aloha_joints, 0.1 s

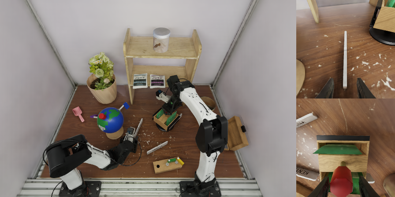R joints 17 109 103 -70 -7 -29, 385 -162 155, 15 18 -97, 73 -68 -1, 47. L joints -59 98 24 43 -34 -19, 270 47 39, 84 -31 -45, -34 -94 0, 39. Camera -125 -42 883, 64 0 -77, 0 -100 0
[-1.022, 1.718, 0.412, 0.748, -0.598, -0.335, 0.42, 0.305, 1.904, 1.801, -1.224, -0.122, -0.506, 0.50]

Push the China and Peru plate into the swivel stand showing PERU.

[-0.989, 1.785, 0.429, 0.821, -0.558, -0.301, 0.42, 0.320, 1.910, 1.800, -1.211, -0.117, -0.491, 0.51]
